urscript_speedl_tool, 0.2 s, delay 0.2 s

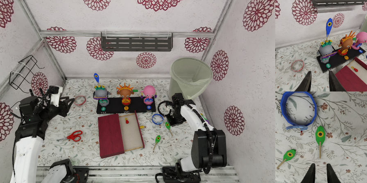R 226 795 401, -3 99 10, 95 0 30, 20. L -349 582 428, 35 34 87, 93 -1 -37, 29. Camera 887, 1 77 64, 100 -1 0

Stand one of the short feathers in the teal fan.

speedl(in_tool([-0.001, -0.004, 0.029, 0.00, -0.10, -0.02]), a=5) # right
rq_move(204) # right
speedl(in_tool([-0.003, 0.003, 0.002, -0.02, -0.01, 0.00]), a=5) # left
rq_move(174) # left
